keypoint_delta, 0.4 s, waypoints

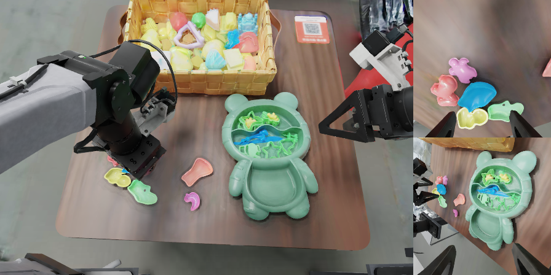R 204 402 199, -59 79 15, 80 54 26, 69. L -134 520 188, 0 100 -1, 80 0 -60, 64. Camera 573, 0 91 41, 100 0 0

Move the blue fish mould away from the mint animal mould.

R500501500496499497504504499 L498512504510500507490500493
